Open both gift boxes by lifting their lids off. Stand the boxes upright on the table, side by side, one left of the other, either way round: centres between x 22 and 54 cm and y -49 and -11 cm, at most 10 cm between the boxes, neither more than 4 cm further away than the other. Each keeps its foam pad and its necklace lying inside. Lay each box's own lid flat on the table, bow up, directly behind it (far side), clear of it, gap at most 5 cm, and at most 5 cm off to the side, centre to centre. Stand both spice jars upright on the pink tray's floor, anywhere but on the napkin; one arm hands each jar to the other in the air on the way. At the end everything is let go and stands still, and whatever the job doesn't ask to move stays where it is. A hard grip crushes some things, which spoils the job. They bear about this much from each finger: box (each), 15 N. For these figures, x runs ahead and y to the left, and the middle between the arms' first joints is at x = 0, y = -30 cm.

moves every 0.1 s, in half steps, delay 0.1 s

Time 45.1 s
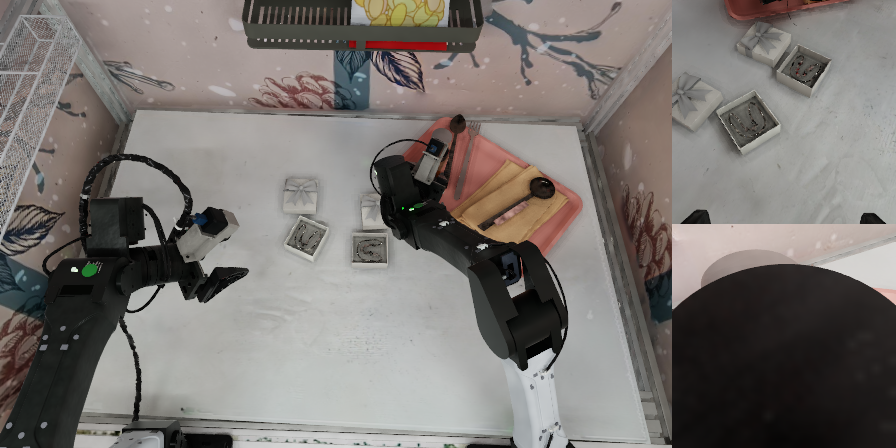C564 R551705381548544575585498447044 L459669318571560537547498412071

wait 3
R500508500
R500516500
R500526500
R500538502
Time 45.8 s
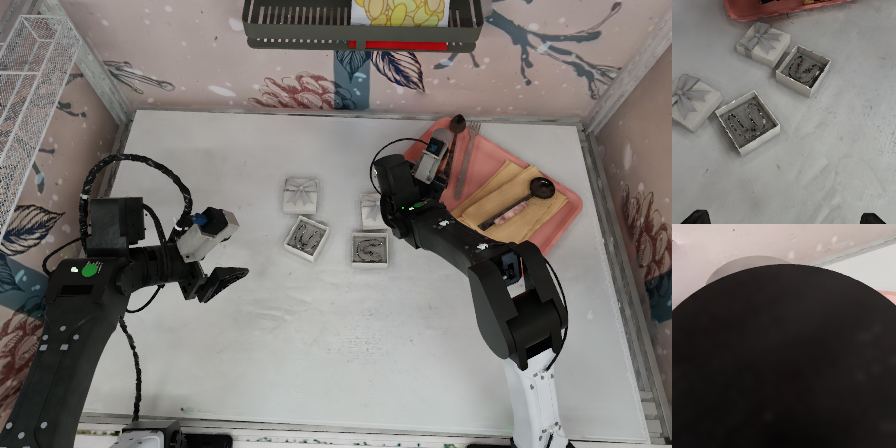C564 R551704381548544576585499447044 L459669318571560537547498412071

R500546500
R500550500
R500538498
R500528496
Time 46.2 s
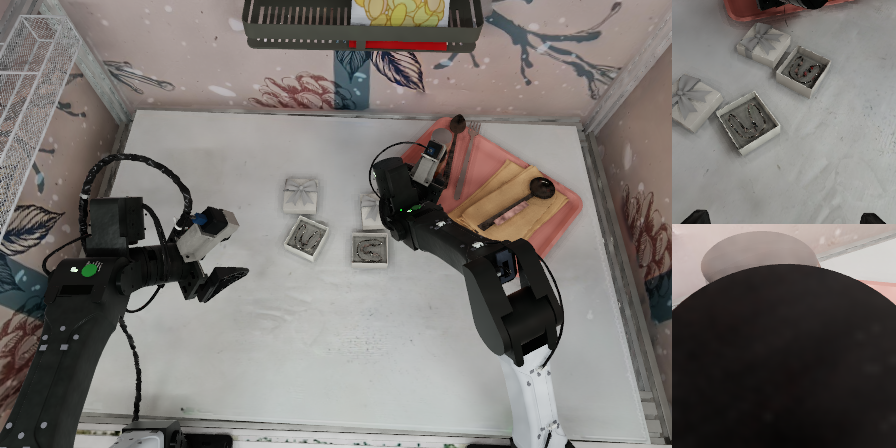C564 R551708382548544576585499447044 L459669319571560537547498412071

R500520496
R502520496
R502520496498498498528
R502520494498498498528
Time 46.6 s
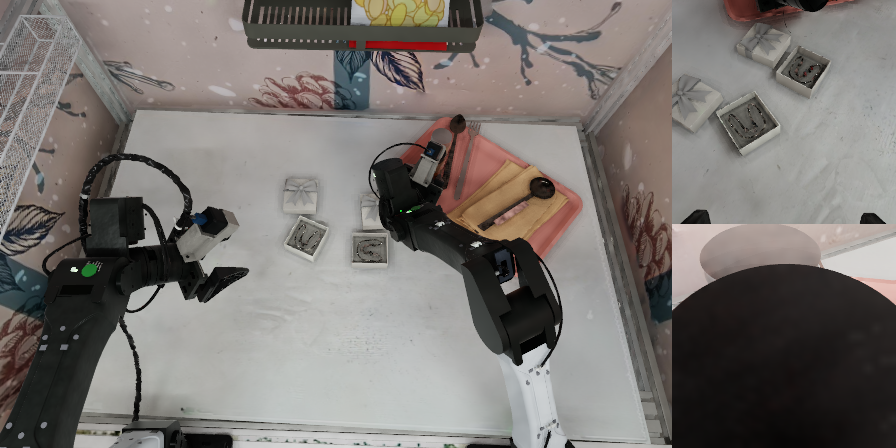C564 R551708382548544576585500447049 L459669319571560537547498412071

R502522492496498498517
R503524490494498496500
R501508486492498496500
R497488484494498496500
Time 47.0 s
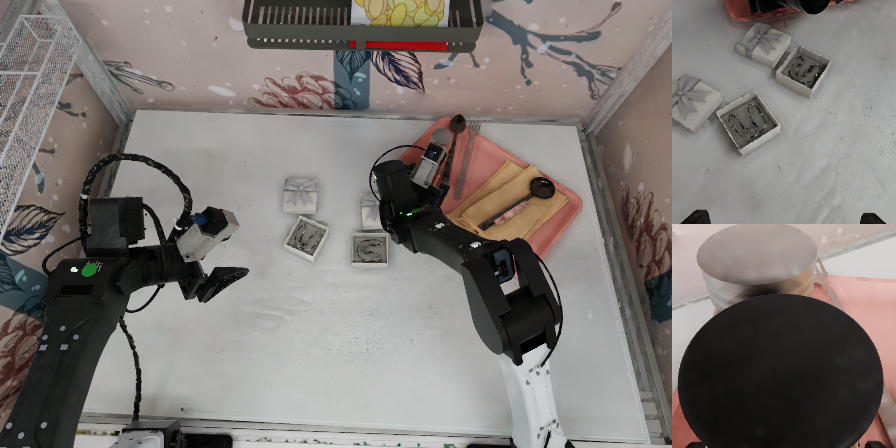C564 R551709382548543577585501447071 L459669319571560537547498412071

R489466475
R484442465
R471418449
R463396440502496502500
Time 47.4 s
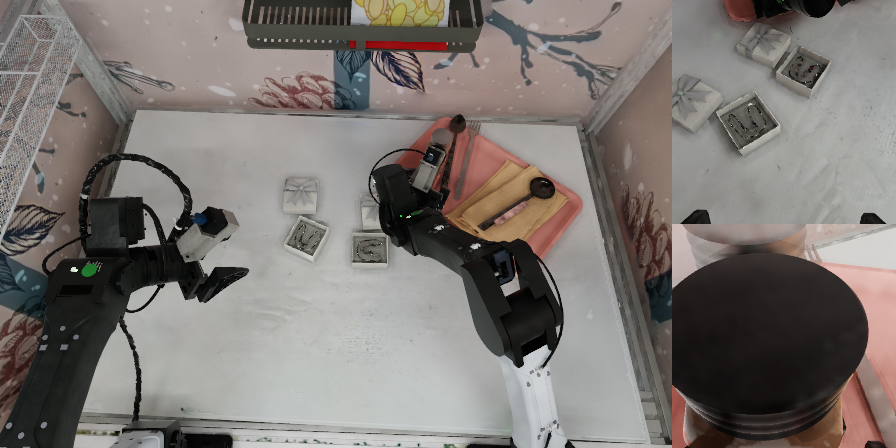C564 R550708378548545575585496447071 L459669319571560537547498412071

R466398424504488504500
R477414413500478502500
R495438404498462502500
R497448410496444504500
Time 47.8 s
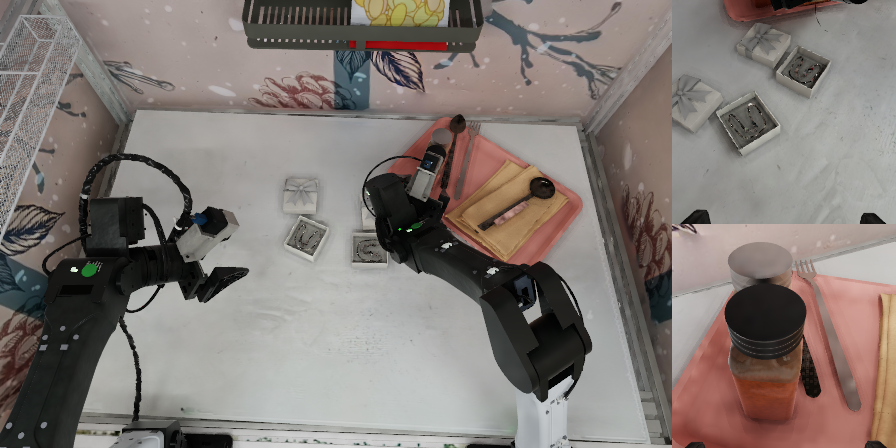C564 R547698366543545578588497453071 L459669319571560537547498412071

R497452412496426508500
R492446420499414510500
R492446428501412510500
R486450431502410508500
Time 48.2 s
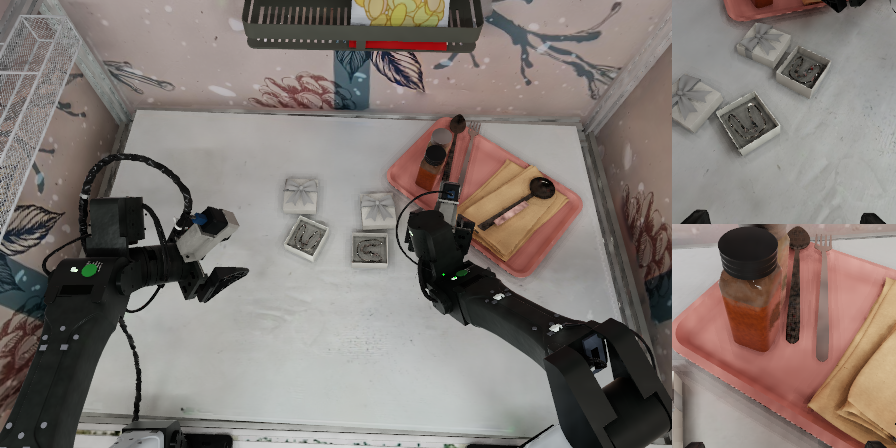C564 R552695347514552584599497486071 L459669319571560537547498412071

R475458437502416506500
R471468439500422504500
R466474460500442504500
R467484474500460502500
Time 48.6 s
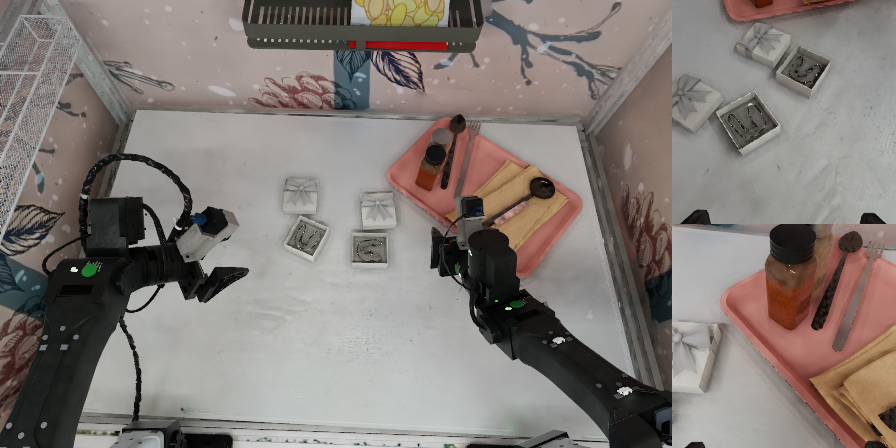C564 R554691339489552585599499514071 L459669319571560537547498412071

R469492484498474502500
R479496485498482502500
R485494489498486502500
R487494489500490502500
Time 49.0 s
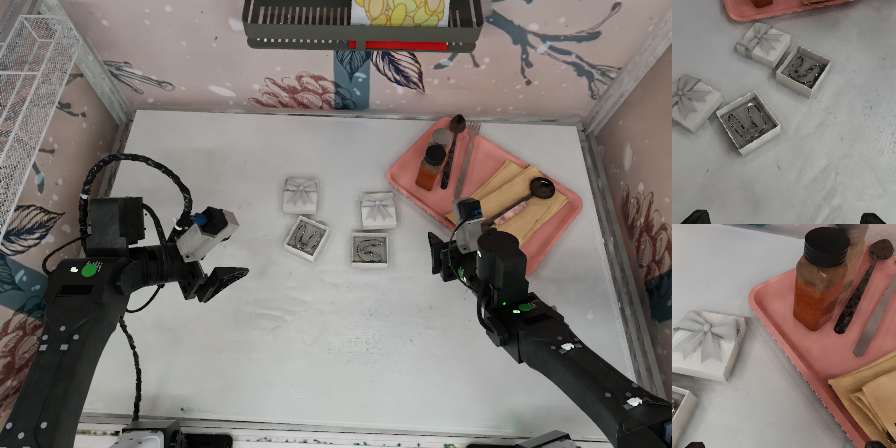C564 R551690338480552583597499524071 L459669319571560537547498412071

R492492492500492502500
R496492496
R498494498
hold
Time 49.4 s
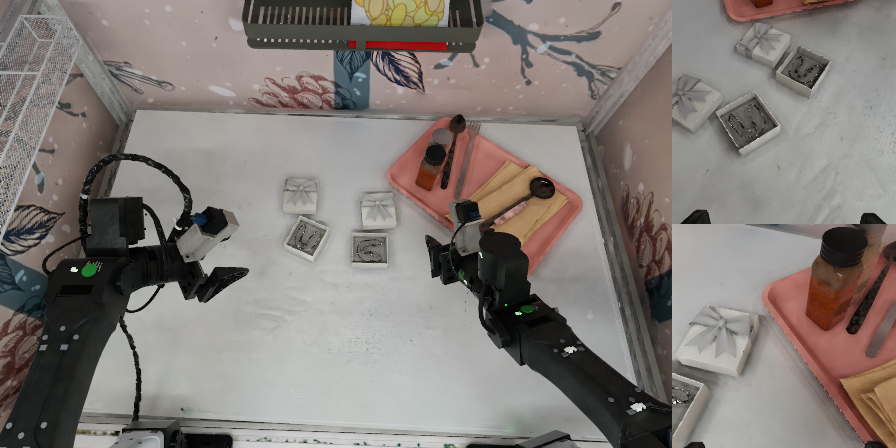C564 R550690337476552582596500529071 L459669318571560537547498412071

hold
R502498502
hold
hold
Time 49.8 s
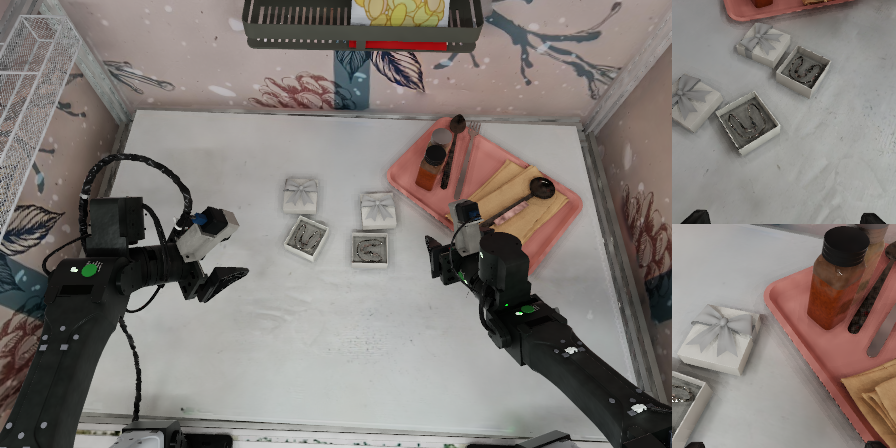C564 R550689336476553581596500529071 L459669318571560537547498412071

hold
hold
hold
hold
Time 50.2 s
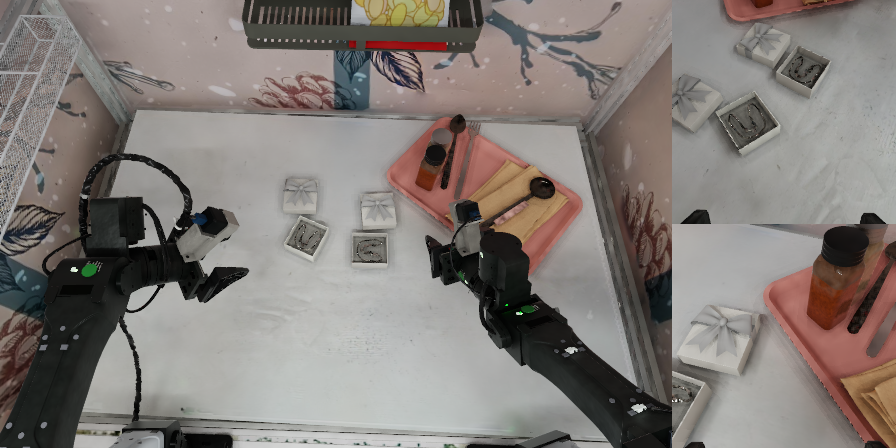C564 R550689336476553582596500529071 L459669318571560537547498412071

hold
hold
hold
hold
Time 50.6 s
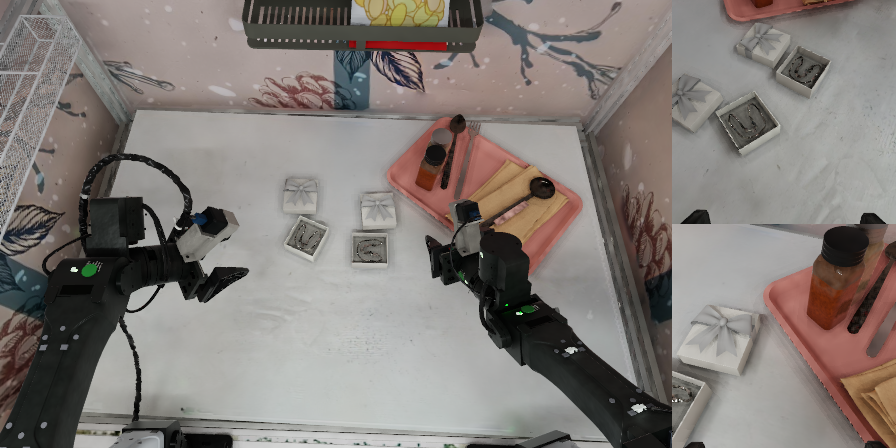C564 R550689336476553582596500529071 L459669318571560537547498412071

hold
hold
hold
hold
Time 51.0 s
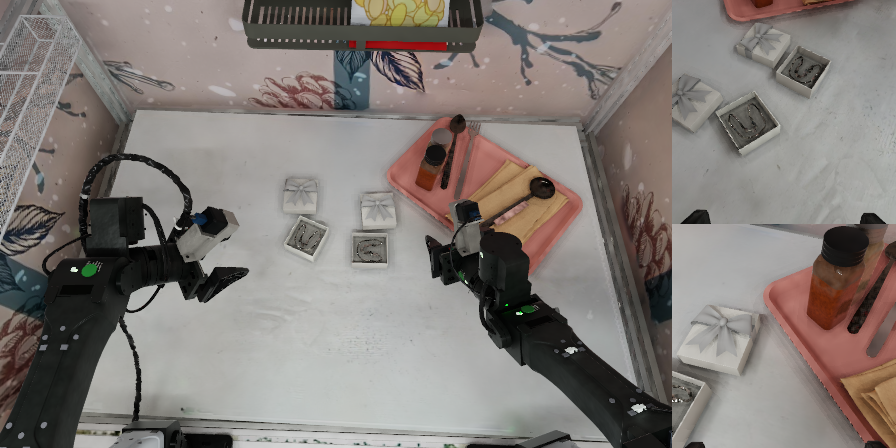C564 R550689336476553582596500529071 L459669318571560537547498412071

done
